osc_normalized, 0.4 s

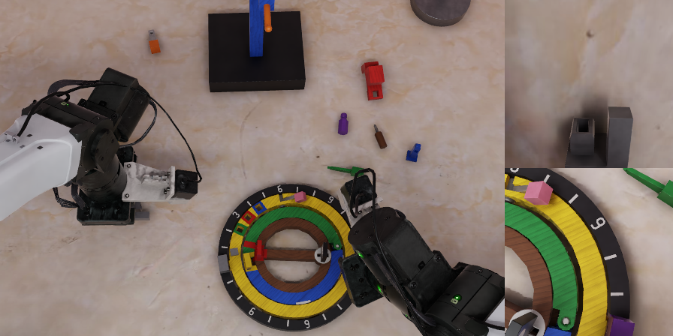R 208 -143 59, 52 23 -82, 41 -91 0, 0. L 274 183 41, 2 -1 -100, -100 -1 -2, 44. Camera -6 -1 845, 39 0 -92, 0 -100 0

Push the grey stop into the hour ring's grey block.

[0.000, 0.000, 0.000, 0.000, 0.000, 0.000, 1.00, -0.002, -0.001, -0.017, 0.001, 0.007, -0.009, 0.07]
